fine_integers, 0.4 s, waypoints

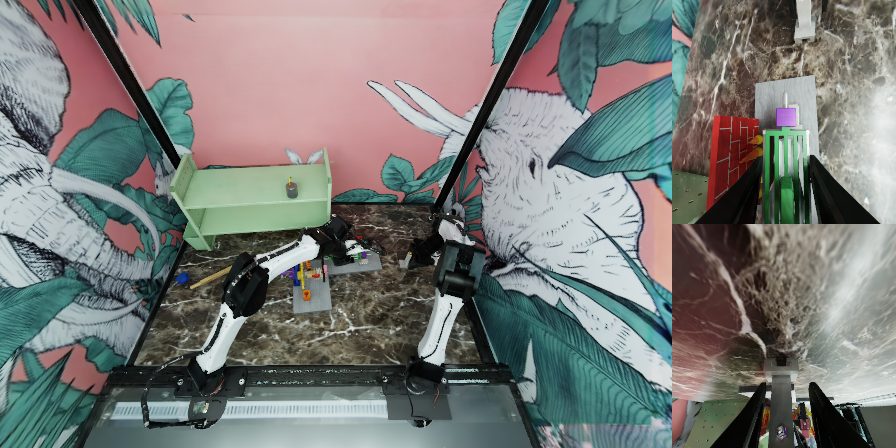R 398 -361 37, -3 41 -91, -100 0 3, 41. L 400 -125 81, 27 -51 -82, -96 -10 -26, 47. Camera -106 -46 891, 63 -2 -77, -1 -100 2
39843,-36112,3674,-19958,20053,4646,4121,40033,-12508,8144,20360,-19714,8548,4654

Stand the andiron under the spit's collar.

40232,-35990,3471,-19955,19974,4410,4210,40031,-12508,8141,20344,-19723,8546,0
